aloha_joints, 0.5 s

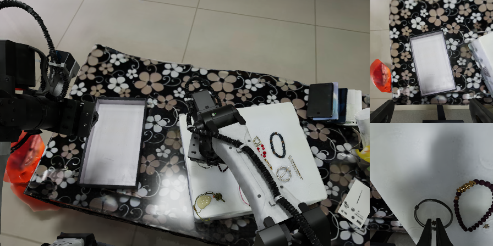R joints 33 109 92 -70 0 31, 309 -24 122, 5 4 -100, 4 -100 -4, 6. L joints 13 76 99 -84 6 12, 274 274 322, 49 1 -87, -1 -100 -2, 94. Camera 63 -19 812, 44 10 -89, 22 -97 0
[0.224, 1.333, 1.731, -1.465, 0.103, 0.215, 1.00, 0.580, 1.895, 1.608, -1.221, -0.009, 0.542, 0.07]

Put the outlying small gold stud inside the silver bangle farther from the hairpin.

[0.224, 1.333, 1.731, -1.465, 0.103, 0.215, 1.00, 0.582, 1.852, 1.528, -1.140, -0.001, 0.560, 0.01]
